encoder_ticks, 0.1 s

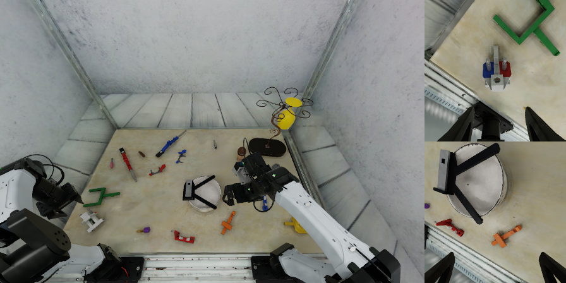R joints 25 69 59 -60 -18 14, 208 -148 164, 15 41 -90, 27 -89 -36, 98. L joints 44 85 74 -81 0 -6, 175 469 154, -1 -3 -100, 77 -64 1, 54. Camera -55 -55 792, 66 -1 -75, -1 -100 0
2330,2833,2714,1362,1838,2208,98,2547,3013,2885,1132,2053,1975,54

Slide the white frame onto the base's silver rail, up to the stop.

2330,2833,2714,1362,1838,2208,98,2543,3005,2796,1212,2053,1966,55
